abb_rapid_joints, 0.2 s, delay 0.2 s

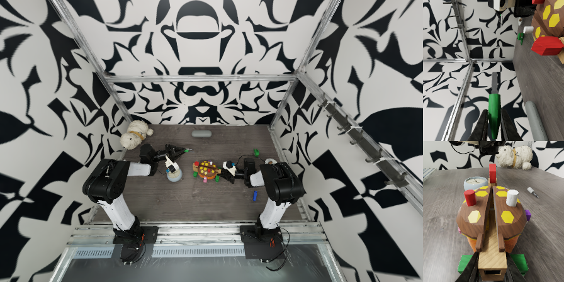R joints 6 106 29 38 -65 -36, 302 -115 57, 23 94 -26, 97 -24 0, 26. L joints -8 109 46 70 68 86, 383 97 172, 27 -96 0, 1 0 -100, 13. Camera -54 -57 801, 63 -1 -78, -1 -100 1
T_ROB_R: MoveAbsJ [6.0,105.9,29.4,38.1,-64.8,-35.8], vmax, fine, tool0;
T_ROB_R: g_MoveTo 25.9;
T_ROB_L: MoveAbsJ [-7.8,109.5,45.5,70.2,67.5,86.2], vmax, fine, tool0;
T_ROB_L: g_MoveTo 13.0;

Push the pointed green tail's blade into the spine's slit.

T_ROB_R: MoveAbsJ [2.6,96.6,38.4,15.6,-67.0,-39.9], vmax, fine, tool0;
T_ROB_R: g_MoveTo 0.0;
T_ROB_L: MoveAbsJ [-7.0,112.6,45.2,74.0,68.0,85.9], vmax, fine, tool0;
T_ROB_L: g_MoveTo 0.0;
